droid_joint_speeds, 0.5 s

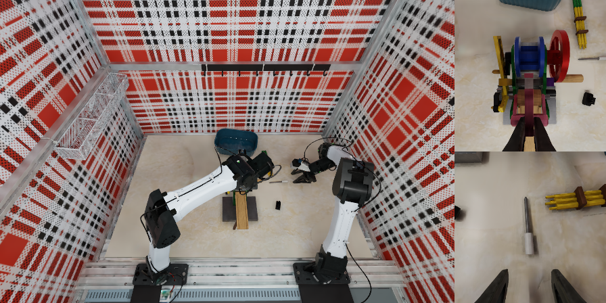R joints -14 130 98 -68 -41 -107, 409 -289 47, 0 68 -74, 100 -1 -1, 44. L joints -56 108 106 -70 -25 -53, 288 -6 212, 50 1 -87, 1 -100 0, 8. Camera -125 52 895, 64 0 -77, -1 -100 0

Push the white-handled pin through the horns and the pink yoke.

[0.09, 0.02, -0.07, 0.12, 0.01, 0.03, 0.52, -0.01, -0.01, 0.00, 0.00, 0.00, 0.00, 1.00]
